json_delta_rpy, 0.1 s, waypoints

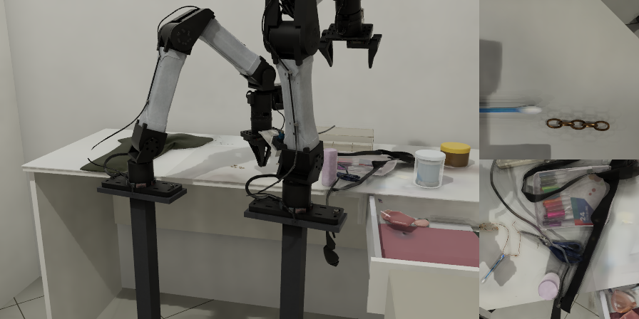R 279 -244 320, 49 1 -87, 0 -100 -1, 95. L 267 -19 38, 2 -2 -100, -76 65 -3, 9. Camera -960 -482 429, 88 38 -28, 40 -92 0

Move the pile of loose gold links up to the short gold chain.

{"right": {"position": {"x": -0.1, "y": 0.1, "z": 0.0}}, "left": {"position": {"x": -6.0, "y": 4.8, "z": -22.4}, "rotation": {"roll": 1.8, "pitch": 1.8, "yaw": 0.1}, "grip": 0.07}}
